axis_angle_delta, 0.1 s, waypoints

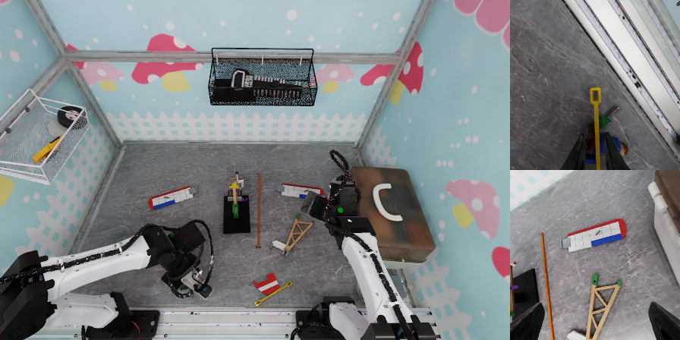R 310 -293 168, 69 5 -73, -26 -91 -31, 99. L 101 108 62, -14 -22 -96, -81 59 -1, 19. Camera -117 -75 883, 63 -1 -78, 0 -100 1

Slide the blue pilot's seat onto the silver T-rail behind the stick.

left position: -0.1 0.1 -2.3; rotation: 0.46 -0.28 0.84 0.6; gripper: 1.8
